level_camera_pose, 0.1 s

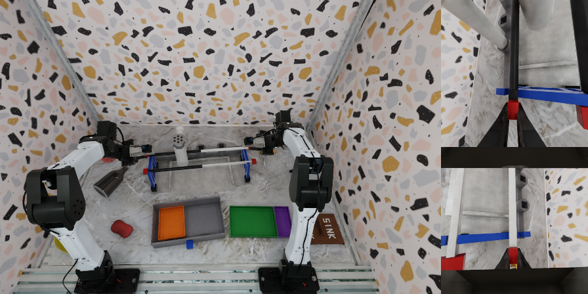R 150 737 618, -62 72 31, -9 -46 88, 12. L -313 737 569, 51 74 44, 11 45 -89, 12. Camera 873, 1 77 64, 100 -1 0
R537684404438572531491454588012 L422684392551574544511545411012

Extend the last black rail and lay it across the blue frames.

R537682408437560549492432573000 L422681396549561563509568427000
